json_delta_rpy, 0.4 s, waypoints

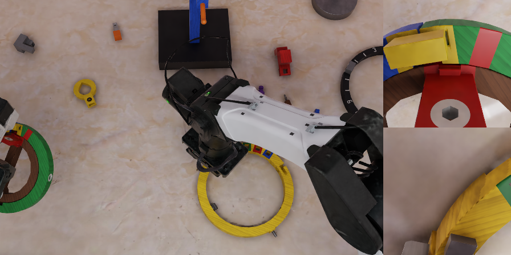R 271 -42 15, -1 0 -100, -67 -74 1, 30. L 201 285 172, 38 -18 -91, -42 -91 0, 12. Camera -6 -1 845, 39 0 -92, 0 -100 0

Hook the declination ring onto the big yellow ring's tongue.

{"right": {"position": {"x": -39.9, "y": -29.7, "z": 158.1}, "rotation": {"roll": -11.2, "pitch": -7.9, "yaw": 18.9}, "grip": 0.33}, "left": {"position": {"x": 0.1, "y": 0.0, "z": 0.0}, "rotation": {"roll": -0.1, "pitch": 0.0, "yaw": 0.0}, "grip": 0.00}}
